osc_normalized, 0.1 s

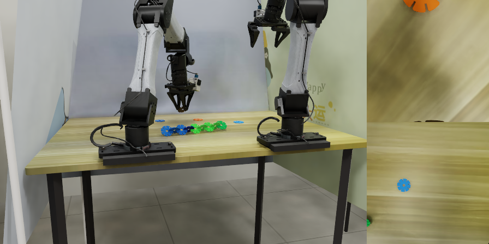R 274 -272 302, 43 0 -90, 0 -100 0, 95. L 341 26 68, 7 -9 -99, -81 -58 0, 38. Camera -812 306 262, 95 -24 -21, -24 -97 0

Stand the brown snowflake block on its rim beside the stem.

[0.000, 0.000, 0.000, 0.000, 0.000, 0.000, -1.00, -0.083, -0.037, 0.021, -0.068, -0.058, 0.107, 0.31]
